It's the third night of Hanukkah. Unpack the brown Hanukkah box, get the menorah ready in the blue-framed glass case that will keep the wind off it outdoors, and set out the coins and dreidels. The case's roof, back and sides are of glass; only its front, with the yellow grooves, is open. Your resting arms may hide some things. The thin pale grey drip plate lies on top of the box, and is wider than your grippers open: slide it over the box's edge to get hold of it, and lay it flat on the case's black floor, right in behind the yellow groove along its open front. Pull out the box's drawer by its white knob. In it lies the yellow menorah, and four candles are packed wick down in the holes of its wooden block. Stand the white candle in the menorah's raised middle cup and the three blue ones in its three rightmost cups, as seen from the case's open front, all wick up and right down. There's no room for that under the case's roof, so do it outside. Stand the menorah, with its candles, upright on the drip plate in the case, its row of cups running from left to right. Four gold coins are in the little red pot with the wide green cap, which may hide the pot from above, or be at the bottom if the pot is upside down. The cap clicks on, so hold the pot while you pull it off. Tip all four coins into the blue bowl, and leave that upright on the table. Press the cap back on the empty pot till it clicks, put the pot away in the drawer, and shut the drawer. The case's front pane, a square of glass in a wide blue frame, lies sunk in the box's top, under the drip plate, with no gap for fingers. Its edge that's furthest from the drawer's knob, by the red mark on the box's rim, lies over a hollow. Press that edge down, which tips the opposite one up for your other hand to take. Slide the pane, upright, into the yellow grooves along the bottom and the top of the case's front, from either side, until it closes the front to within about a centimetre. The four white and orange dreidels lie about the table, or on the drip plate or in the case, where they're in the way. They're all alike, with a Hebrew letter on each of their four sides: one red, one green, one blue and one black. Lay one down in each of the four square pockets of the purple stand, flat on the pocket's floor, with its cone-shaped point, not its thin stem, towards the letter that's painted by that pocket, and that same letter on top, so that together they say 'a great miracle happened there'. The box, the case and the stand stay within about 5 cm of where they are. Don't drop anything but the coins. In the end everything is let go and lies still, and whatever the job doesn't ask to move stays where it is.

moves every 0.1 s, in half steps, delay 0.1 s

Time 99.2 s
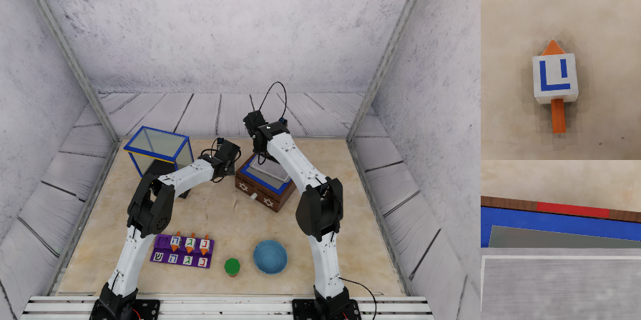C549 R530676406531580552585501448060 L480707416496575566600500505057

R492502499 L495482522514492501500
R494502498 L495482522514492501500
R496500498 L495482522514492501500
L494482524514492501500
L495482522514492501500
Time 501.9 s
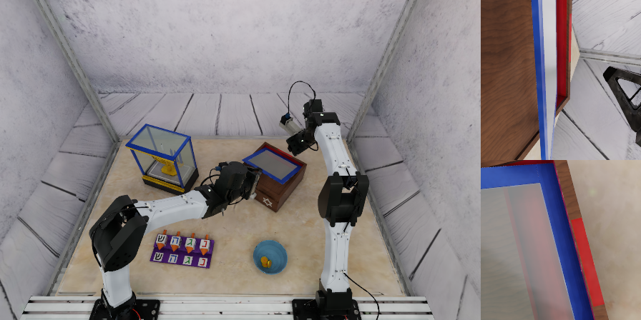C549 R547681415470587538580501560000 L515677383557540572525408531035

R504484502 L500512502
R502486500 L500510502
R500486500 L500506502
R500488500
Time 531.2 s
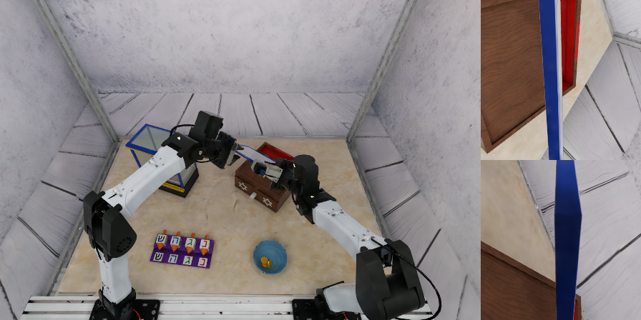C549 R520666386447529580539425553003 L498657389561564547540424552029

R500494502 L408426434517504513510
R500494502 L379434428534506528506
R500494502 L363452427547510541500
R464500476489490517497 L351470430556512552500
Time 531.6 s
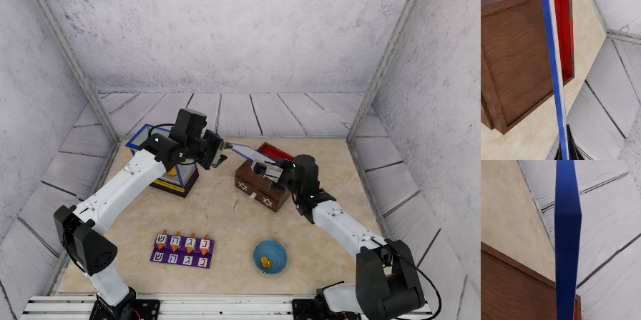C549 R520666386447529580539425553003 L484646379558561553547421539039

R429508451476480534497 L348476438562512558500
R397510427463470550497 L350480444568512562500
R380514408456462559497 L352482445572514561500
R381518402452460563497 L356492445574516561500
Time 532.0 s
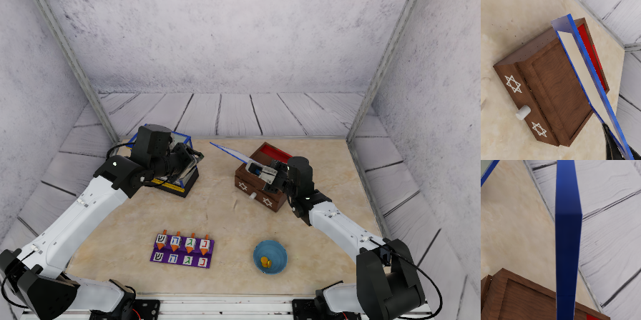C549 R508667379435529570546441566003 L462644368547557567569429512039

R385514401452462565497 L358496447576516561500
R386518405454462565497 L366510449574516561500
R388526409454462565497 L374518448574518561500
R395546421456464561497 L386534449570522560500
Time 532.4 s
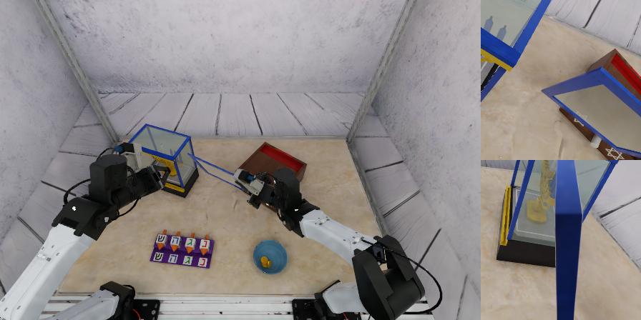C549 R491671365417522552546473585003 L437648359534543583587451490039

R405556426460468557497 L398542448566526558500
R438546468475478544497 L416554447562532556500
R468532508490484533497 L432562446562536554500
R491500519502492524497 L477538461545538541500
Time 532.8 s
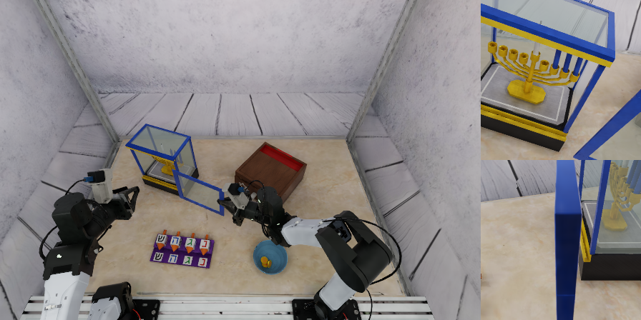C549 R479685358409516538539501592003 L414659351525527593596479481039

R499480510507494520497 L518506475532538528500
R496466496511494515497 L545474487523536519500
R493470492511492511497 L532478492517522511500
R495482492508494505497 L520488493510512505500
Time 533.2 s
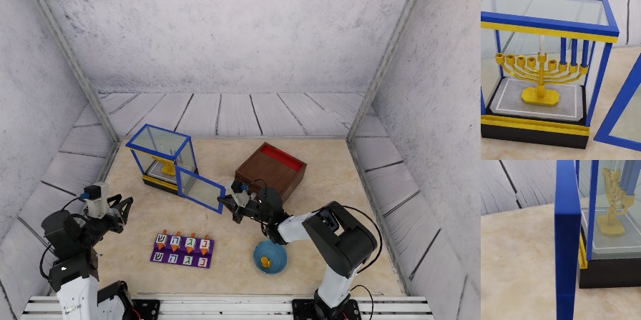C549 R479684361408509539539502592003 L414661349533520592594492468039

R497490492506494504497 L514492493506508504500
R497494492504494504497 L510496493506506502500
R497494492504494504497 L510498493504504502500
R497494492504496504497 L508498493
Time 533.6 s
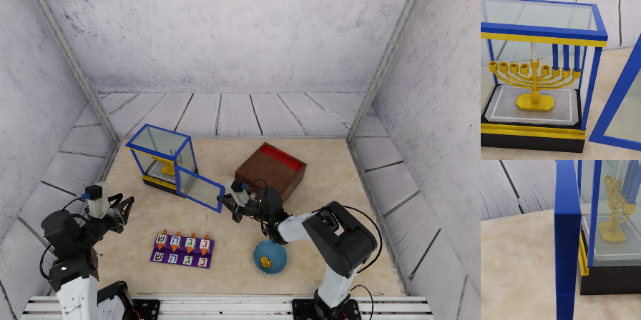C549 R479683361408509538538502592003 L415660349535519592594494466039

R497496492504496502497 L508500493
R497498492 L508500493
R500498494 L508500493
R500498494 L506500494
R500498494 L506500494
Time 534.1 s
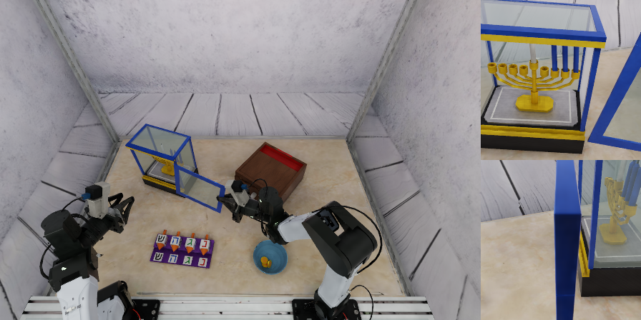C549 R479683361408508538538502592003 L415660348535519592594494465039

R500498494 L506502496
R500498494 L506504496
R500498494 L506504496
R498500494 L504504496
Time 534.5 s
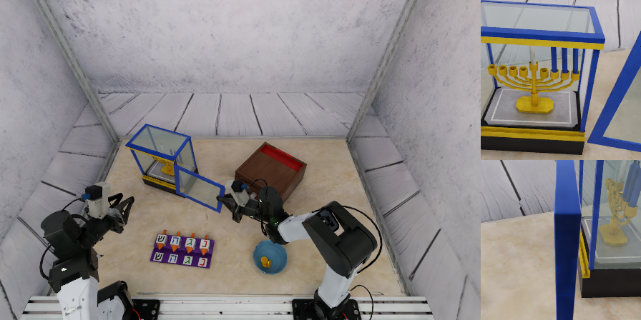C549 R479683361408507537538502593003 L415660348535518592594495465039

R500502494 L504504496
R500504496 L504504496
R502506498 L504504496
R502508498 L504504496
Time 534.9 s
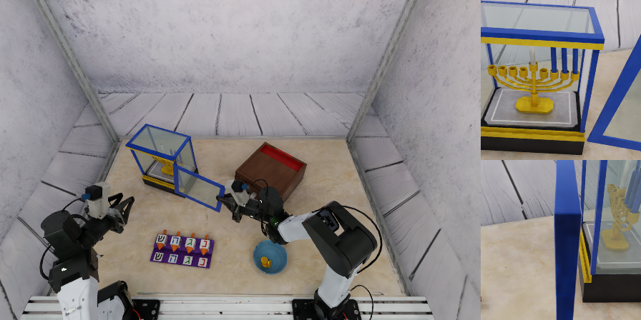C549 R479682361407506537537501593004 L415660348535518592594495465039

R502508498 L504504496
R500508498 L504504498
R502508498 L502504498
R502508498
R502508498
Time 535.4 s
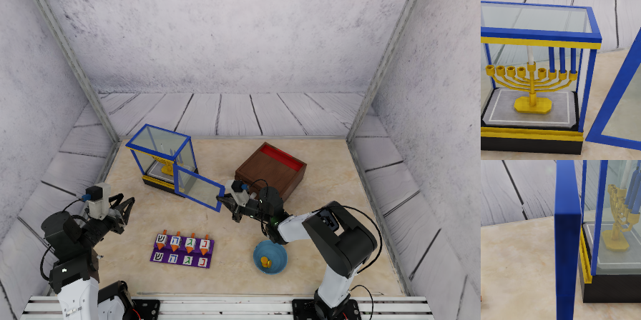C549 R478682361407506537537501593003 L416660348536518592593495464039

R502508498
R502512504
R503516512
R501520516
R501520520
R502512524
R502506524
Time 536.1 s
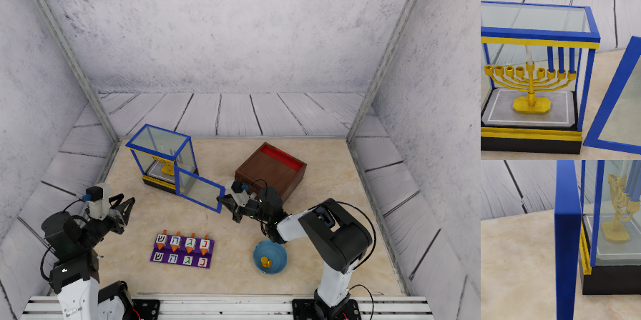C549 R479686362407508536537502593003 L416660348536518592593495464039

R502506524504500500497
R501510522
R501512522
R501512522504498498497
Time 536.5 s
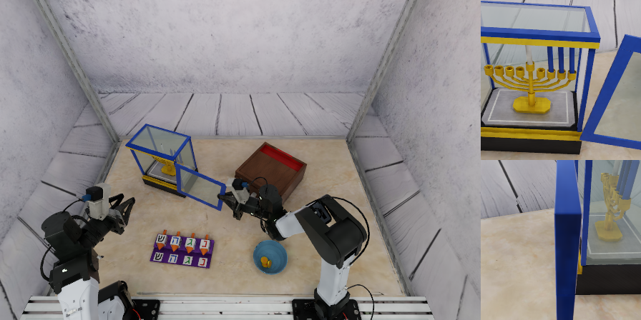C549 R479687366407508536537502593003 L416660348536518592593495464039

R501508516
R501502510
R498502504
hold
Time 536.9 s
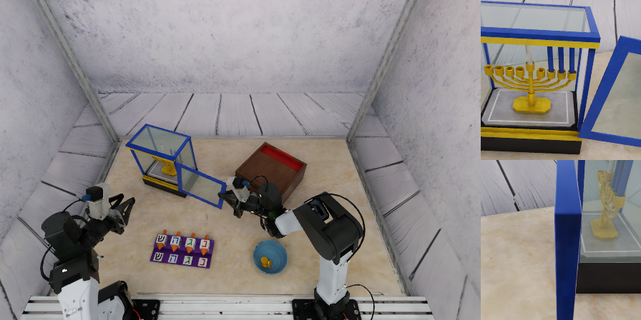C549 R479688367407508536536501593004 L416660348536518592593495464039

R498502504
R500502504
R500502504
R500502504
R500504504
R500504504
R500502504
R500502504
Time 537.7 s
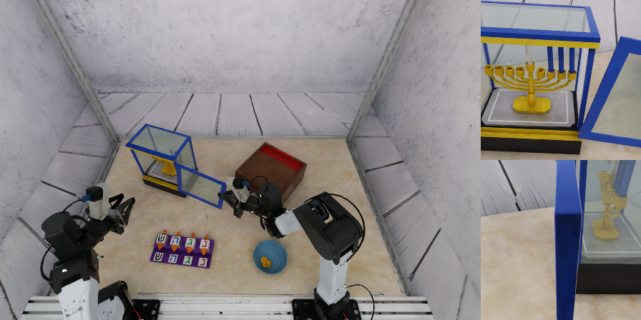C549 R479687367407507536536500593003 L416660348536518592593495464039

R500502504
R500502504
R500502504
R500504504
R500504502
R500504502
hold
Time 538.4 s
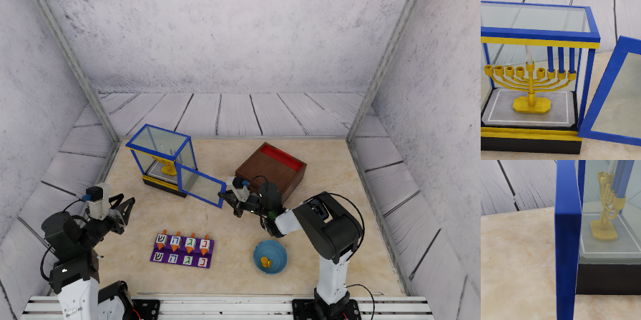C549 R479687368407507536536500593003 L416660348536518591593495464039

hold
R500506504498502496497
R501510510498504494497
R499514512498504494497
R499520514495506492497
R501526514495506492497
R501528514493506492497
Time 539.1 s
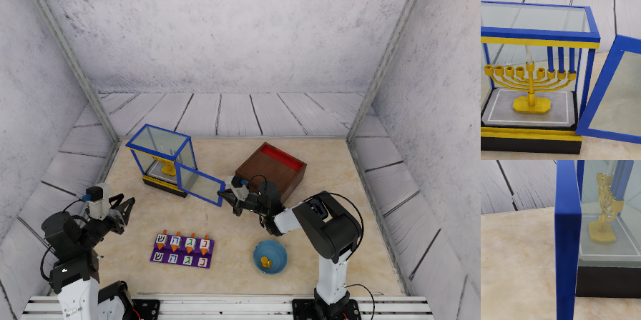C549 R478688369407508536536498593003 L416660348536518591593495464039

R505524516493504492497
R507520520496504494497
R507514514496504496497
R502512506496504496497
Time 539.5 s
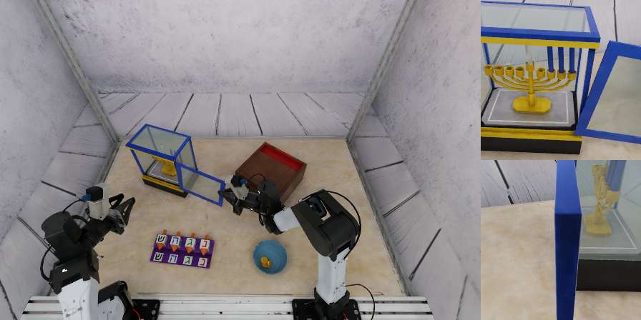C549 R479690371407510537537498593003 L416660348536518591593495464039

R500512500496504496497
R502510500496504496497
R502510502496504496497
R502510502496504496497
R502510500496504496497
R502510500496504496497
R502510500496504496497
R502510502496504496497
R502510502496504496497
R504510502496504496497
R504508502
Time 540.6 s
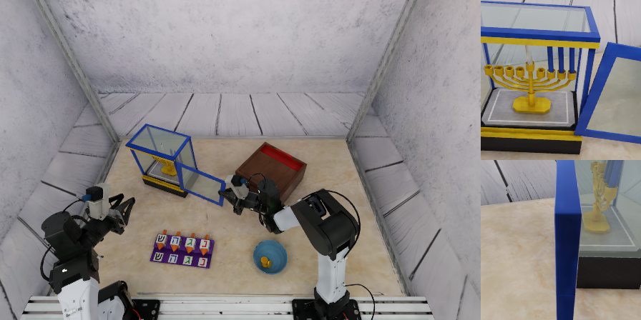C549 R479690371408511537537498593003 L416660348536518591593495464039

R504506502
R502506502
R502506502
R502504502
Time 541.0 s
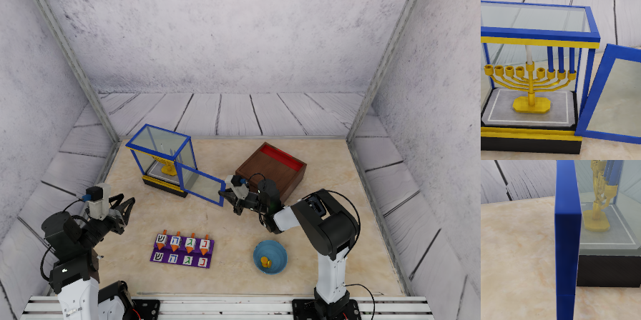C549 R479691371408511537537499593003 L416660348536518591593495464039

R502504502
R502504502
R502504502
R502504502
R502504502
R502504502
R502502502
R502502502
R502502502
R502502502
R502510500494504496497
R502518498492504495497
R502526498488504493497
R502532496483504491497
R500532496481504487497
R498532496479504483497
R494528496479504481497
R490526499481504479497
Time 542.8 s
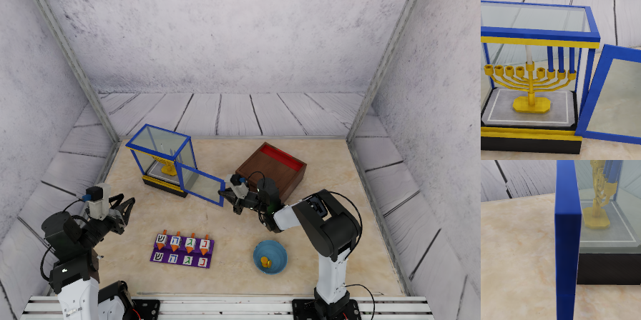C549 R479690372408514537537500593003 L416660348536518591593495464039

R488524499483504479497
R488524499483504481497
R490522497487504483497
R492518497489504487497
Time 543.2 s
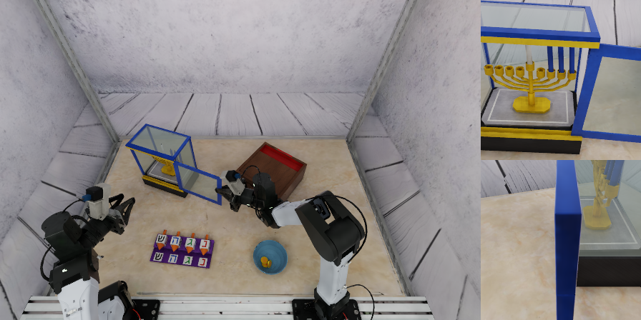C549 R476688373409519536537500593003 L416660348536518591593495464039

R494514496493504490497
R494508498495502492497
R494502498498502494497
R492494499500502496497
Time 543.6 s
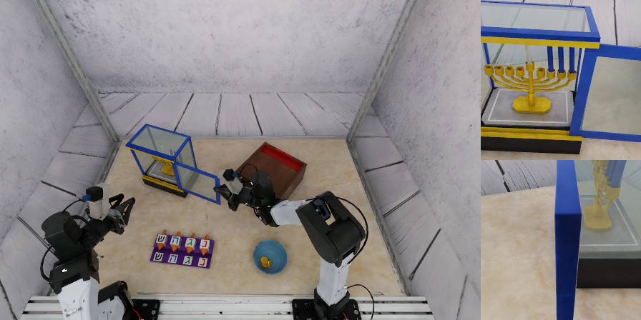C549 R475687373409520537537500593003 L416660348536518591593495464039

R494496498
R496496498
R496498498
R496498498
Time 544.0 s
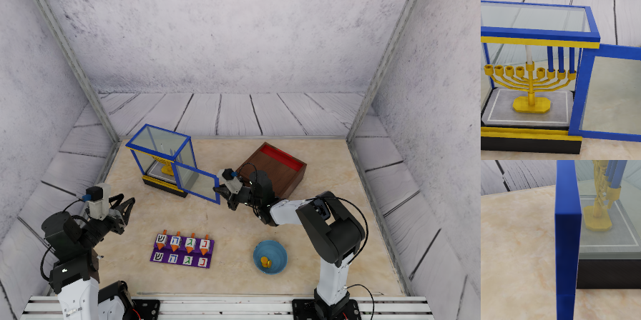C549 R475687373409520537538500593003 L416660348536518591593495464039

R496496498
R496496498
R496498498
R498498498
R498498498
R498498498
R498498498
R498498498
R498498498
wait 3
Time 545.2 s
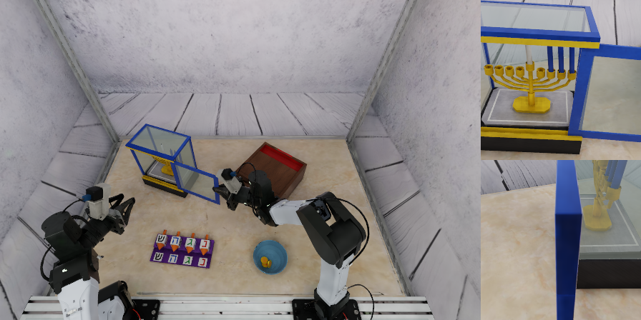C549 R474687373410521537538500592003 L416660348536518591593495464039

hold
hold
R484496505502500498497
R471494510500500496497
R457492515
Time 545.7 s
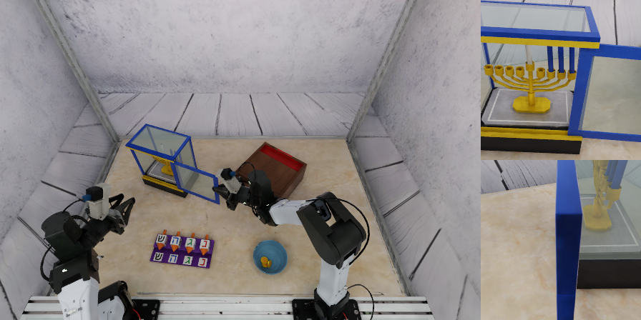C549 R473686373410523538539500592003 L416660348536518591593495464039

R449496519
R447498523
R445498524
R445500524
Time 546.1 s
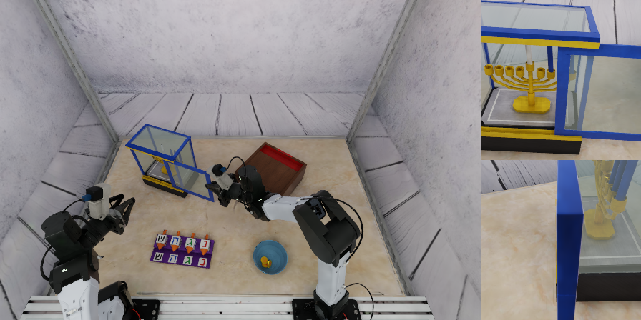C549 R466685376411525538539500592003 L416660348536518591593495464039

R445500524
R443500524
R443500524
R443500522
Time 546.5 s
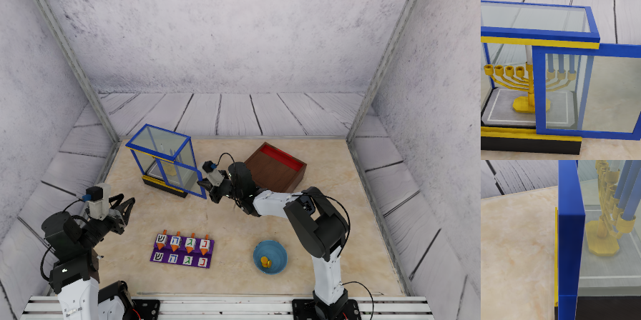C549 R459685379411526538539500592003 L416660348536518591593495464039

R445500524
R445500524
R445500524
R443500524504498504497
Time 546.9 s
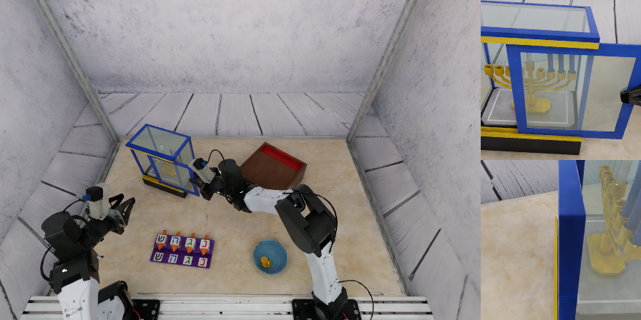C549 R451685382411526537539500592003 L416660348536518591593495464039

R443500524504498504497
R457500519504498506497
R473500512504498506497
R484500507504498506497
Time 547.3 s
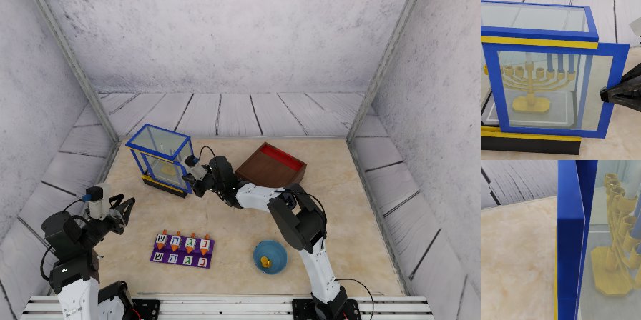C549 R446685384411527537539500592003 L416660348536518591593495464039

R486500507504500506497
R486500507504500506497
R486500507504498506497
R486500507504498506497
R486500507504498506497
R486500507504498506497
R486500507504498506497
R488500507504500506497
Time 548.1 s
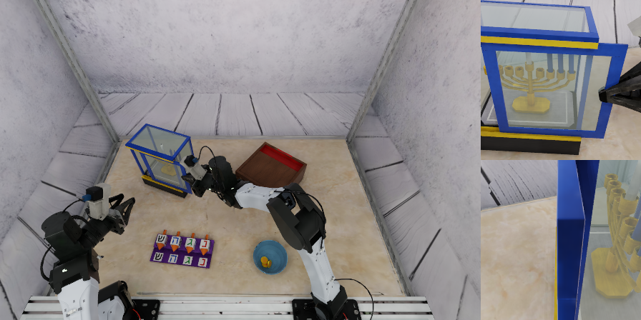C549 R445685384411526537538500592003 L416660348536518591593495464039

R492500505504500506497
R494500504504500506497
R494498504
R496498504
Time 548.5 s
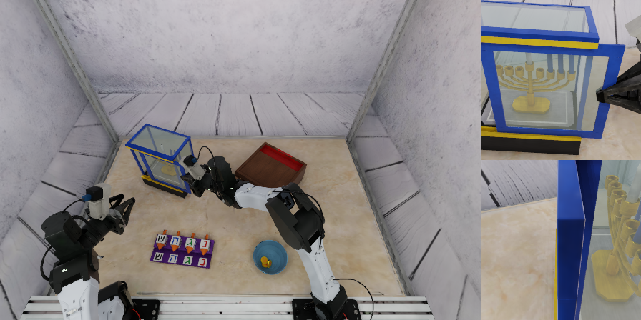C549 R445685384411526537538500592003 L416660348536518591593495464039

R496498504
R496498504
R496498504
R496498504
R496498502
R498496502
R500496502
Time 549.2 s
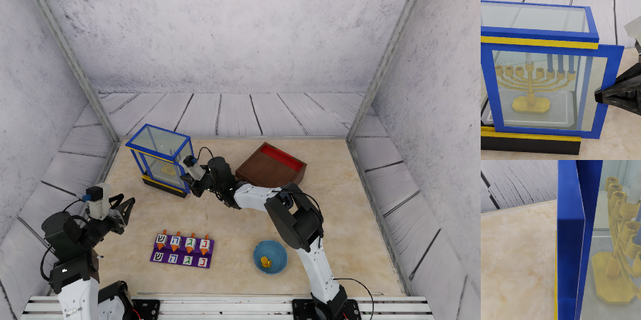C549 R444686385411525537538500592003 L416660348536518591593495464039

hold
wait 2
R500496502502500502533
R500496502502500502533
R500502500498498500522
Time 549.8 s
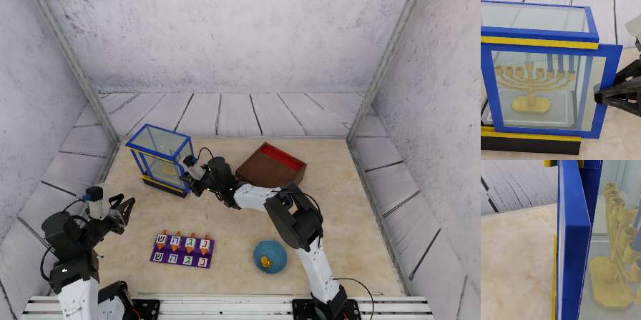C549 R444683386410520539539496592035 L416660348536518591593495464039

R502516494492498495500
R504524494488498493500
R503530492486498493500
R535532480484518493500
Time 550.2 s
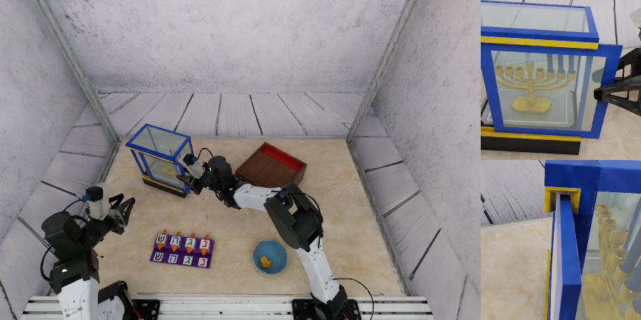C549 R443681386410518540539494592035 L416660348536518591593495464039

R564536466482538495500
R576542461484560497465
R566512468492576507465
R548492491505592516486
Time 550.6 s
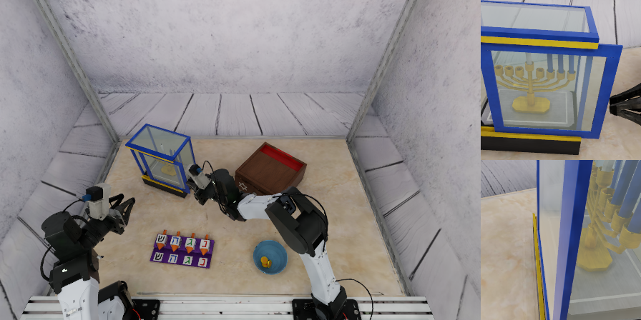C549 R451690381422523558558493581000 L416660348536518591593495464039

R547496507509604519500
R549514519511612521500
R554542527509620519500
R552556531507618516500
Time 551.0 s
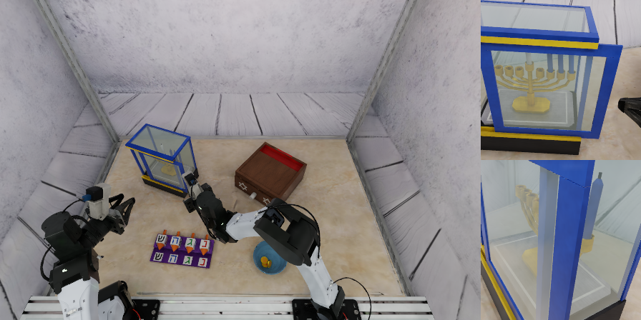C549 R451688380455507589589493545000 L416660348536518591593495464039

R552548525509614515500
R547530521509596513500
R539524515507580510500
R523522513500552500500
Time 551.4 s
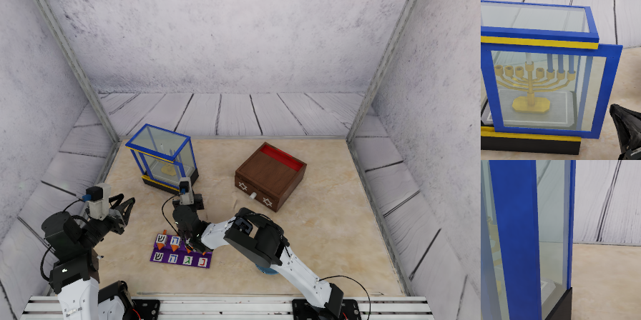C549 R453692385502497600600503498000 L416660348536518591593495464039

R505522510496532494500
R489522509493514488500
R477524510491506487500
R467530510489500483500
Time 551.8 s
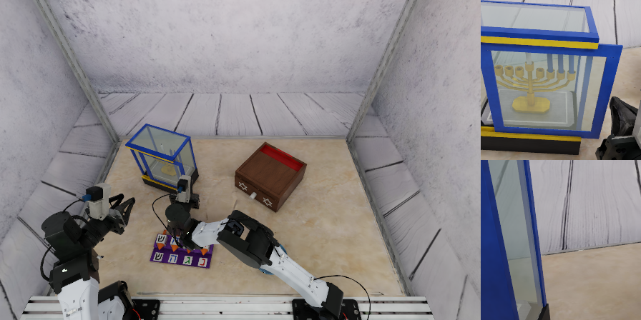C549 R453690387517494598598510483000 L416660348536518591593495464039

R463536512489498479500
R459538513489496479500
R457540513488494477500
R455540513488494477500
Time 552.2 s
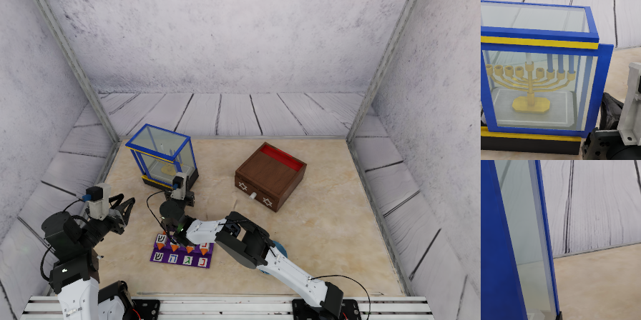C549 R448689389520494598598511481000 L416660348536518591593495464039

R453540513488494477500
R462540508486492477500
R474542504486492475500
R482542501486492475500
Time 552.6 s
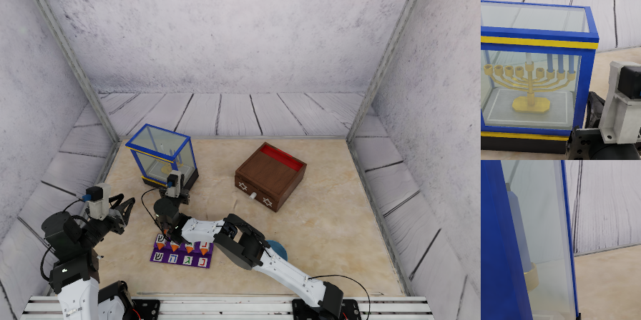C549 R445690391520495598598510481000 L416660348536518591593495464039

R484536501489492479500
R484534501491492481500
R484534501491492483500
R484534501491492483500
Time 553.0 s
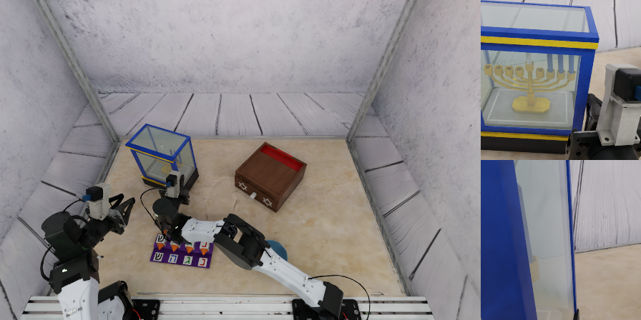C549 R445690391520495598598508480000 L416660348536518591593495464039

R484534501491492483500
R484532501491492483500
R484532501491492483500
R484534501491492483500
R484534501491492483500
R484534501491492483500
R484534501491492483500
R484532501491492483500
R484532499491492485500
R486530501491494487500
R488526499493494486500
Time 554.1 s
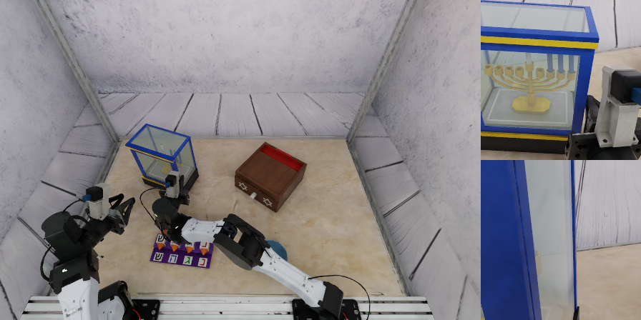C549 R444691391519496598598506481000 L416660348536518591593495464039

R488524501493494488500
R490522501493494488500
R490522501493494488500
R490522501493494488500
R490522501493494488500
R490522501493494488500
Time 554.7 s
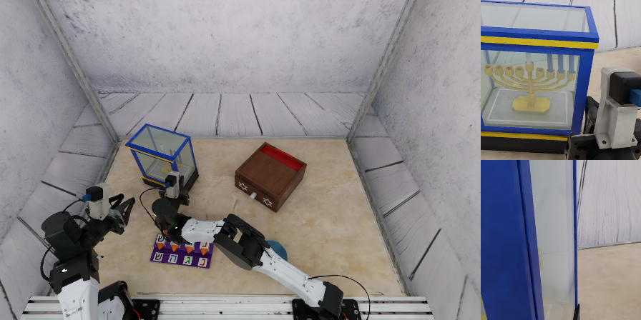C549 R444692391519496598598505481000 L416660348536518591593495464039

R490522501495494488500
R490518501495494490500
R490514501495494492500
R490516501495494492500
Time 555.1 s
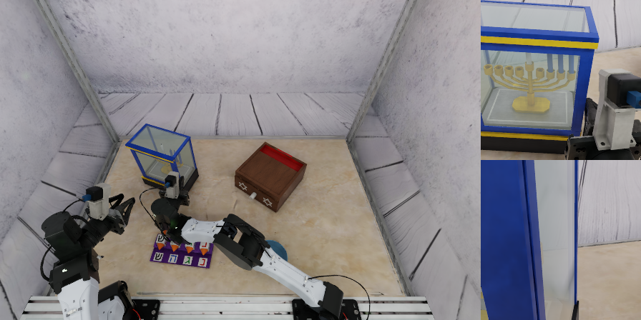C549 R444693391519497598598503481000 L416660348536518591593495464039

R490514499497494492500
R492510499498494494500
R492510501498494494500
R507510486498494494500
R524512470498494494500
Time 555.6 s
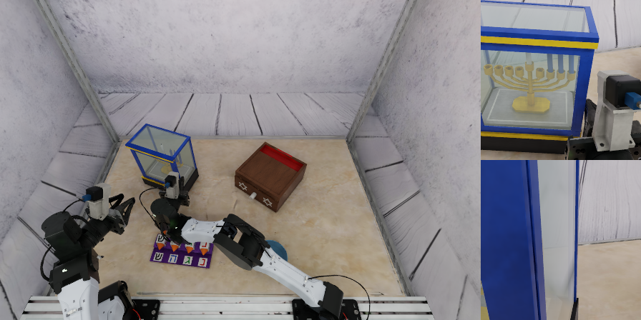C549 R444695391518498598598501482000 L416660348536518591593495464039

R526504440
R521458418505500510500
R508420405509504521540
R505424395509506519540
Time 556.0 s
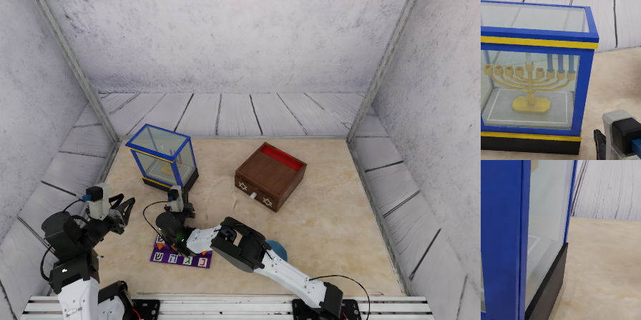C549 R445703379511501599599492489014 L416660348536518591593495464039

R513438397507510516535
R522450402505514512511
R528452438503516512505
R528446472503516512500
